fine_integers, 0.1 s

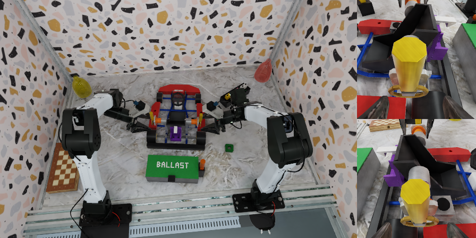R 326 -120 104, 9 89 -45, 99 -12 -4, 63. L 351 119 99, -16 -87 -46, -99 14 8, 62. Camera -157 17 910, 54 -3 -84, -8 -100 -2
32608,-12000,10400,-16611,-14351,-9843,6273,35078,11914,9918,14442,-15865,7900,6164

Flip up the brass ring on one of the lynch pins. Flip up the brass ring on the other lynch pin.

32690,-11236,10694,-16708,-14354,-10109,5950,35663,10756,10870,14217,-16085,8640,6036
